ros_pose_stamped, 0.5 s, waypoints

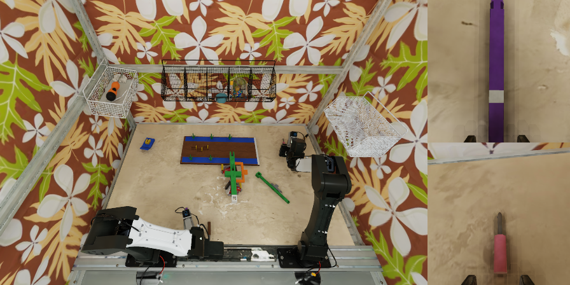R 549 -359 36, 86 -12 -50, -14 -99 0, 32. L 79 151 30, 47 14 -87, 29 -96 1, 32. Camera -109 64 874, 63 0 -78, 0 -100 1
right_pose: {position: {x: 0.5486, y: -0.3588, z: 0.0365}, orientation: {x: 0.865, y: -0.060, z: 0.497, w: 0.034}}
right_gripper: {position: 0.0325}
left_pose: {position: {x: 0.0791, y: 0.1513, z: 0.0295}, orientation: {x: -0.957, y: -0.144, z: -0.251, w: 0.033}}
left_gripper: {position: 0.0322}

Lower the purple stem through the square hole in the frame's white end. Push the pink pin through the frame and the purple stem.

right_pose: {position: {x: 0.5773, y: -0.3640, z: 0.0040}, orientation: {x: 0.865, y: -0.060, z: 0.497, w: 0.035}}
right_gripper: {position: 0.0316}
left_pose: {position: {x: 0.0791, y: 0.1513, z: 0.0295}, orientation: {x: -0.957, y: -0.144, z: -0.251, w: 0.034}}
left_gripper: {position: 0.0326}
